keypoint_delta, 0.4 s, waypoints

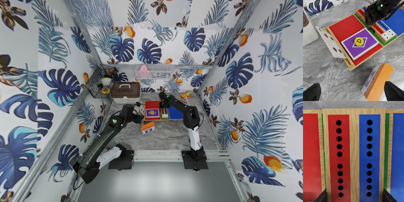R 141 810 570, 1 94 35, 100 -2 3, 64. L -97 629 370, 37 68 63, 86 0 -51, 89. Camera 899, 1 78 63, 100 -1 0

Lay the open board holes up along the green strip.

R500500500484500501516500500 L501499500502502498495501503
